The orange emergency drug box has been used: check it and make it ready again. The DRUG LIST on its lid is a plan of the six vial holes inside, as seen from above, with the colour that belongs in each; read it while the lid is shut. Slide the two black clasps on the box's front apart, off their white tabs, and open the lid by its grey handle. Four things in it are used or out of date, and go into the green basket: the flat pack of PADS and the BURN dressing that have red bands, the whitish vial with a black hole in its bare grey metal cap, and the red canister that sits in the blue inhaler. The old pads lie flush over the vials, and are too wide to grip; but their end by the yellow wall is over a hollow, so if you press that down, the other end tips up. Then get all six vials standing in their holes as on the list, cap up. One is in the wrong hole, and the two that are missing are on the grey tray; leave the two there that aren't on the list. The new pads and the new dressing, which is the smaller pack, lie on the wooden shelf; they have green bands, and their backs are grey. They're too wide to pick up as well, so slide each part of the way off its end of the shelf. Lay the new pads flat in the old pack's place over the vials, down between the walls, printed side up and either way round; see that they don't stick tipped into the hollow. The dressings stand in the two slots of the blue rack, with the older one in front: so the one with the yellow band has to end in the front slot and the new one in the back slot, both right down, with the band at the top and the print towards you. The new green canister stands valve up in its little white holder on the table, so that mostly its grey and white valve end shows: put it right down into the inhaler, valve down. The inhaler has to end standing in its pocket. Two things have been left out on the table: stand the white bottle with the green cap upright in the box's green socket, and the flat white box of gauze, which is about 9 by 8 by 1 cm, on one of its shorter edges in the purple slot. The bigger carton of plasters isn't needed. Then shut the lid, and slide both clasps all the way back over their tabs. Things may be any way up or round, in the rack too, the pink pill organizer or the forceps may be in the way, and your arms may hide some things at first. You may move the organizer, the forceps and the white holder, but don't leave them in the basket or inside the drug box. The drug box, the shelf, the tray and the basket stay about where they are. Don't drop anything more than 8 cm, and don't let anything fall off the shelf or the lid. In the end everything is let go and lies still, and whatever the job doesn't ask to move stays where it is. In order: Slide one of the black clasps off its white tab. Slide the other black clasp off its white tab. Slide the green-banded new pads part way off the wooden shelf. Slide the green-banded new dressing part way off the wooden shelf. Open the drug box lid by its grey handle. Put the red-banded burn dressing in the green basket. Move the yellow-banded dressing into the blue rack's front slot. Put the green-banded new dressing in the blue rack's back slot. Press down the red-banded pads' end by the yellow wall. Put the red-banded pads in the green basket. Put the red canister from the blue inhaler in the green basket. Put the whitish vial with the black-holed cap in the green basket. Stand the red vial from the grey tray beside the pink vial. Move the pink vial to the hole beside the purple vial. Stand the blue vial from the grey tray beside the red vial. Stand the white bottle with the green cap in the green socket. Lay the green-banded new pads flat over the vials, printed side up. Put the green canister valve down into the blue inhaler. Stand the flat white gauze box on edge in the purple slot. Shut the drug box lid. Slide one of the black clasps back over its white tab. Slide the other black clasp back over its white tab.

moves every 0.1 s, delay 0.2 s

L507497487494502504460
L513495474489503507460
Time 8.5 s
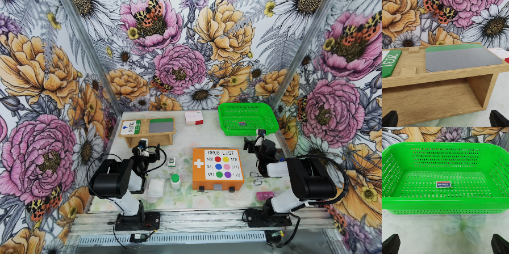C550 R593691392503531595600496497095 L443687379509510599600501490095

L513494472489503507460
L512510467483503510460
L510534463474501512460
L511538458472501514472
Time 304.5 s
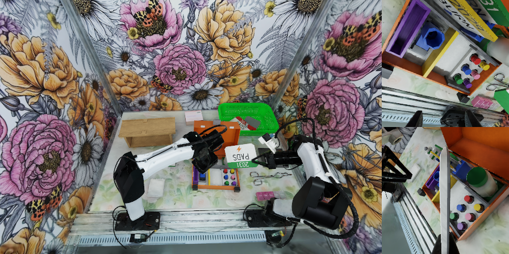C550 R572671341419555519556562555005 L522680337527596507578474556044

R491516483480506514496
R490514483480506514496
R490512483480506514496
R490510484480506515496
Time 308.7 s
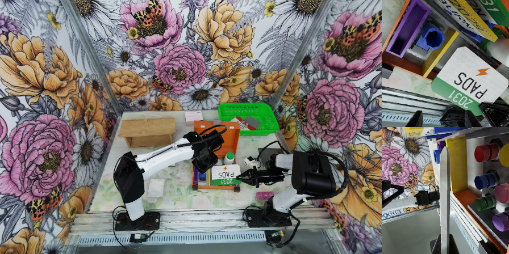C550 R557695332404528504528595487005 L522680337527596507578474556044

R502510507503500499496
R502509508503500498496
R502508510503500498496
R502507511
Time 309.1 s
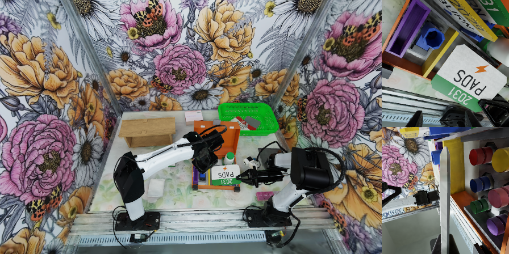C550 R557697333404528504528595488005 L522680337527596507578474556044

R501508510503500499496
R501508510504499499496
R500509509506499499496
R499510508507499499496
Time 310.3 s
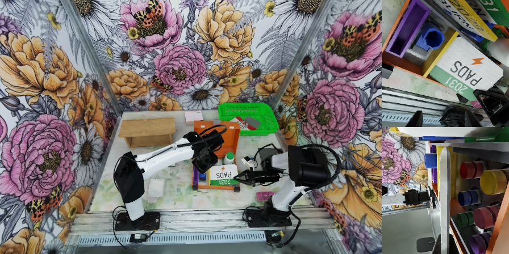C550 R556703334404529504529596501005 L522680337527596507578474556044

R500505501
R500504501
R500504501
R500504501
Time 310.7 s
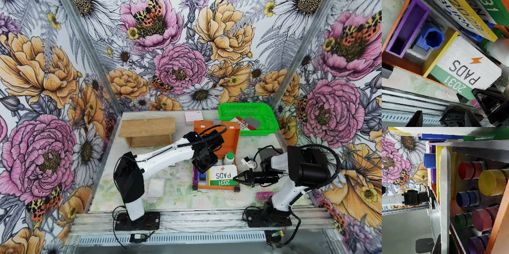C550 R555704334404529504529596502005 L522680337527596507578474556044

R500503501
R500503501
R500502500
R500500500
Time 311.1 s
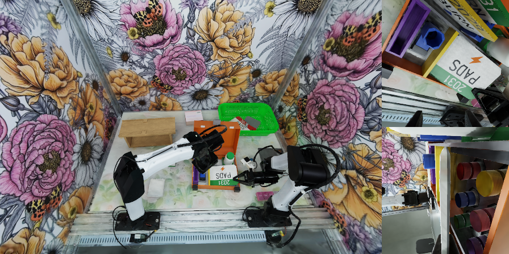C550 R555704334404529504529596500005 L522680337527596507578474556044

R500500500500500500496
hold
hold
R500500498499499500514
R500499495499499500511
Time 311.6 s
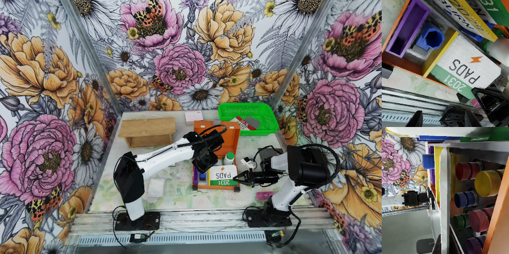C550 R555704334404529504529596500005 L522680337527596507578474556044

R509494492498498500508
R519488488497497500500
R528488493497498500500
R531488495500498499500
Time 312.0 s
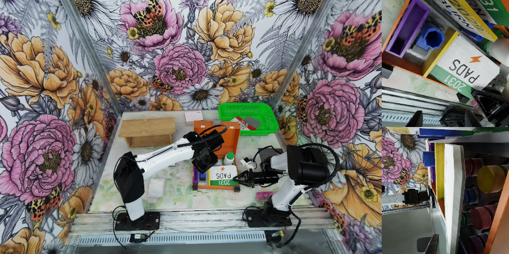C550 R557704334404528504528596499015 L522680337527596507578474556044

R521490494500497500500
R510492493499497500500
R500485492497497500500
R495477493496498501500
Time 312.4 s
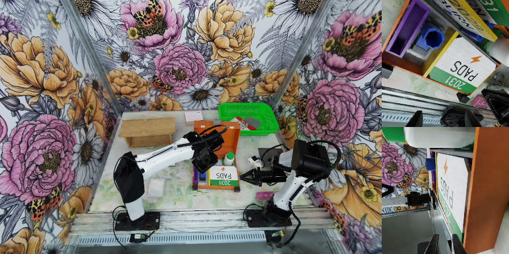C550 R565702335404528507528596500015 L522680337527596507578474556044

R493472497498498500500
R493471501500500499500
R486482506500501500500
R480493509501502501500
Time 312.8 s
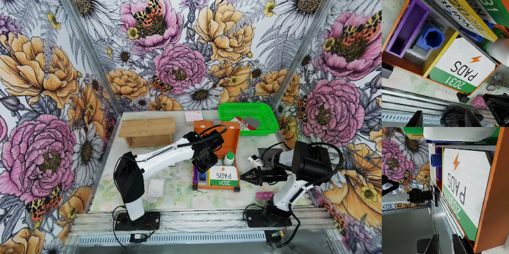C550 R563697334404529505529596502015 L522680337527596507578474556044

R478503506
R481507504499502501500
R491510505
R498512505
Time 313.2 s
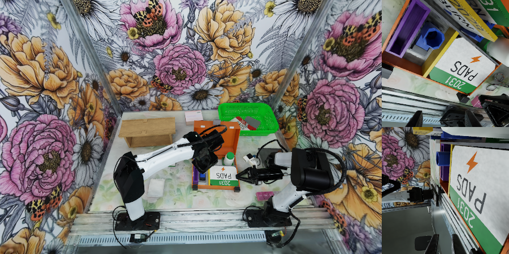C550 R556697333404529503529596503015 L522680337527596507578474556044

R504515505
R505517504501502500500
R505517504500501500500
R505517503
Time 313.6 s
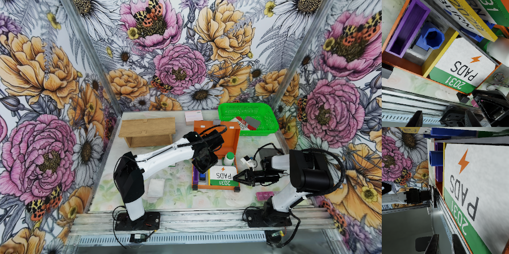C550 R555702333404529503529596500015 L522680337527596507578474556044

R504511501501501500500
R504504499500501500500
R505493497
R507486496499500500500
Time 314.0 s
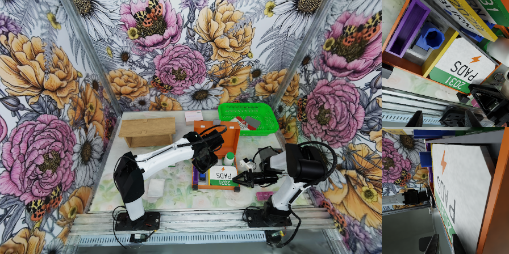C550 R555705333404528503528596499015 L522680337527596507578474556044

R510481499500500499500
R511478503503500498500
R509483502503500497500
R505489498
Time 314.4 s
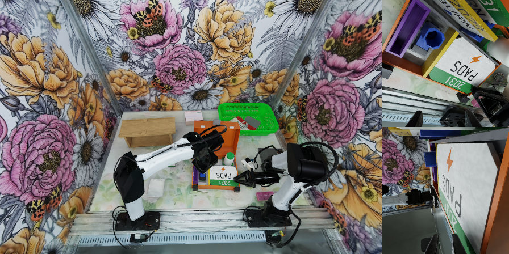C550 R557702334404527504527596499015 L522680337527596507578474556044

R503495497
R503497498
R504497498
R504498498
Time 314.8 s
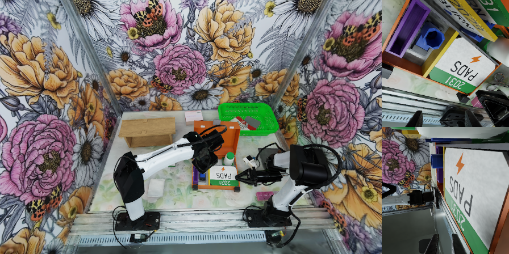C550 R557700334404527505527596500015 L522680337527596507578474556044

R503498499
R502498500
hold
hold
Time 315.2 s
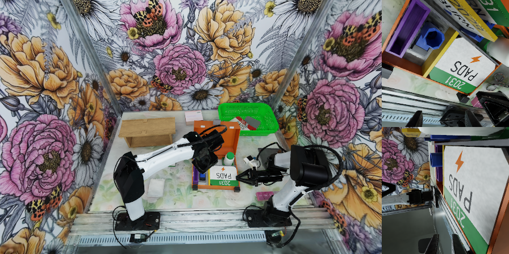C550 R558699334404529504529596500015 L522680337527596507578474556044

hold
hold
hold
R504488502500500496500 L490504505507499505500
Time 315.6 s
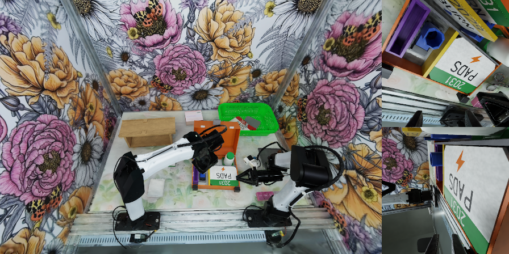C550 R558699334404529504529596500015 L522680337527596507578474556044

R509476503500499492500 L481509511513498511500
R516468509502500485500 L472513515518496515500
R521468510502500481500 L466514516520495518500
R523472510501501478500 L464511518522495518500
R523475511501502477500 L464507520524495517500
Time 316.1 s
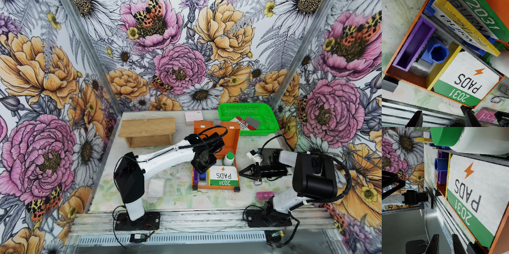C550 R563690338409541508541590510015 L517684340515597519581477555044

R523478511502502476500 L464507519524495517500
R523480512504503476500 L465507518523494517500
R523482513505503476500 L466507518523494516500
R523484514506503476500 L466506517523495516500
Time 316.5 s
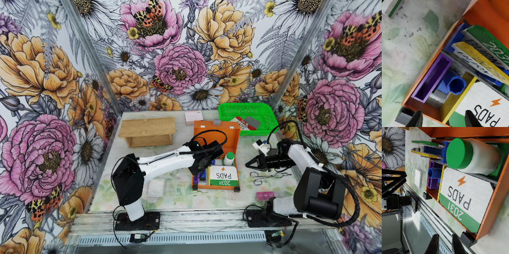C550 R570680344422560514562576518015 L507688344497593538583481553044

R522484515507503475500 L465506517523495516500
R522485515508503475500 L466504516523495516500
R521485515509503475500 L467503516523495516500
R521486516510504475500 L467504515523495517500
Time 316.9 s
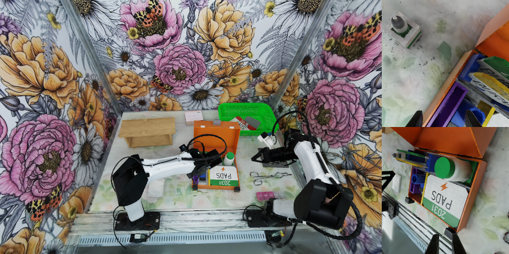C550 R577674348438576521579557523015 L499693348481583553583485553044

R521486517511504474500 L466507515522496518500
R521486519512504474500 L465510514521496519500
R521486520513505475500 L467512513520496519500
R520487521513505477500 L472510512518497517500
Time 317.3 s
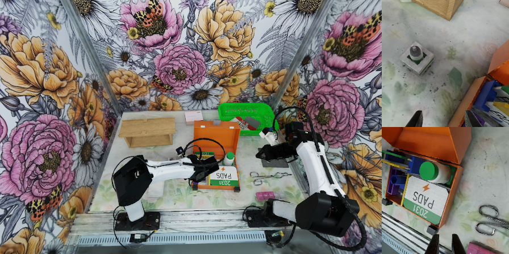C550 R581669349458586528590535527015 L490696352468568566583487554044

R518488520512505481500 L476507510516498514500
R513488519511504485500 L480504510511499510500
R509489518511503489500 L482503509507499507500
R506489517510502491500 L484503508505499506500
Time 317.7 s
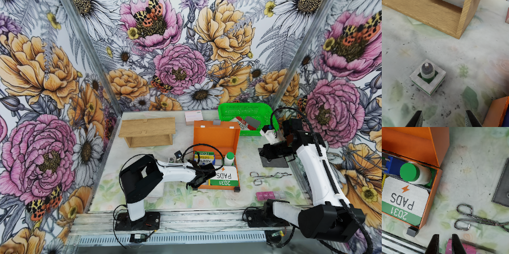C550 R585667351476591534595515528015 L485700354459554573583490554044

R504489517510502493500 L483504507503499506500
R503489517510502494500 L483505505501500507500
R502489517510502495500 L483505505500500507500
R502489516510502495500 L484504505500501507500
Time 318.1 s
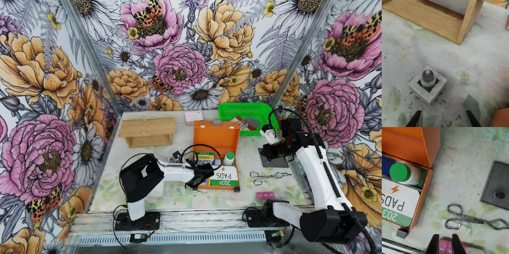C550 R586667351482591537595507529015 L483701356458552574583488555044

R501490516509502497500 L486502503501501506500
R501491516508502498500 L488501501501501506500
R501492516507502499500 L490499500501500506500
R500492515507502500500 L490498500501500506500
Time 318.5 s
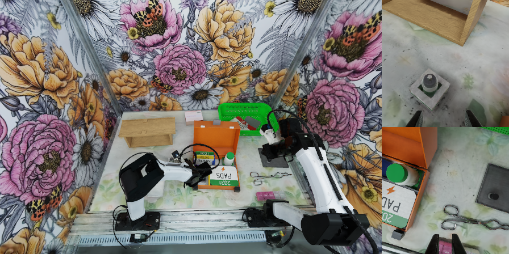C550 R587666351486591539596502529015 L481702358458552574583489555044

R500492514507501500500 L489498499501500506500
R500494511505501500500 L489498499501500506500
R500495508504500500500 L490498499501500505500
R500497504 L492498499500500504500
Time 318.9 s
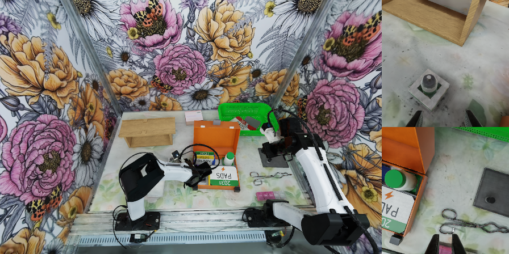C550 R587665354487589543596501528015 L481702358457551575583490554044

L495498500
L497498499
L499499499
hold
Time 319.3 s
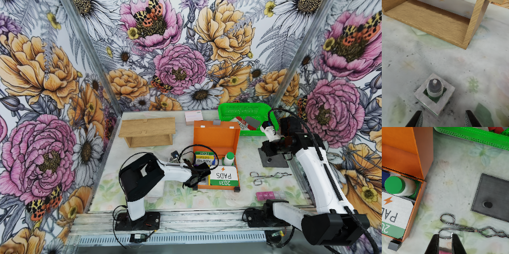C550 R587664355487588546596500528015 L479702358456549575584493554044

hold
hold
hold
hold
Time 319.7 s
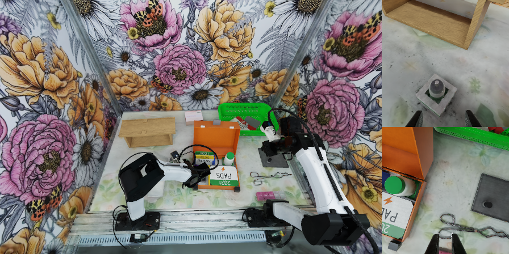C550 R587664355487588546596500528015 L478702358455549575584494555044

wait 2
L499501502500499500500
L497503503500498500500
L496504504499497500500
L494505505499496501500
L494506506499496501500
L496507506499497501500
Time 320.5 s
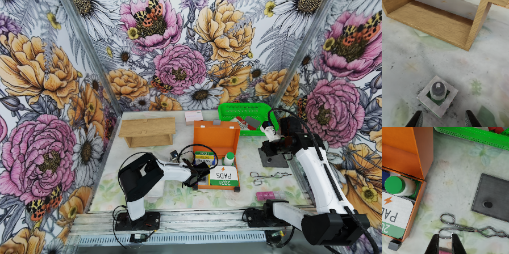C550 R587664355487588545596500528015 L477702358454549574583494556044

L497509507499497502500
L498509507499497502500
L498509508499497501500
L498508508499496501500
